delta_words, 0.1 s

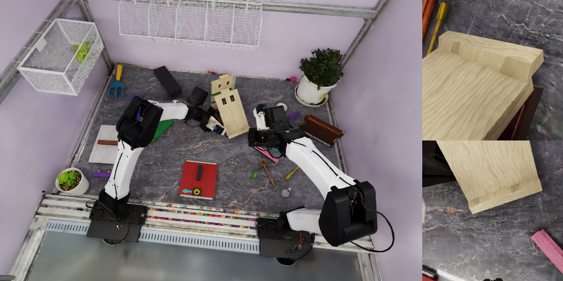R 173 754 453, -30 81 50, 95 25 16, 0. L 71 863 576, 79 62 0, -50 64 -59, 0. Camera 888, 2 87 50, 100 -2 0

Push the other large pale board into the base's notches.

R left 5 up 6 away 20 tipaway 8 cw 8 tipleft 10 L right 8 up 11 away 14 tipaway 5 ccw 1
